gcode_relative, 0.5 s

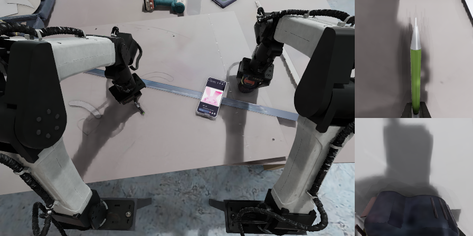R 434 -246 23, -1 0 -100, -29 -96 0, 62. L 361 172 17, -1 0 -100, 64 -77 0, 8. Camera 56 0 564, 40 2 -92, 2 -100 -2

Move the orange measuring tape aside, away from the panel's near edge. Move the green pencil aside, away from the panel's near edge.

T1 G91 G1 X0.4 Y1.3 Z0.1 A0.1 B-0.1 C0.2 S94.0
T2 G91 G1 X0.0 Y-0.2 Z-0.4 A0.0 B0.0 C0.0 S41.8
